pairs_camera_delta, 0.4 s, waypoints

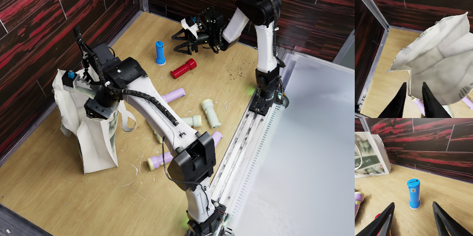R -7 -322 1237, -98 19 6, -13 -82 56, 72. L -241 -22 822, -59 36 72, 23 -78 58, 28. Camera 969, 0 -54 -84

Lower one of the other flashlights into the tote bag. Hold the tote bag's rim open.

R: position x=+5 y=+57 z=-56 rotation rx=+9.6 ry=+17.0 rz=-20.6 grip=-1 | L: rotation rx=+0.1 ry=+0.0 rz=+0.0 grip=-1
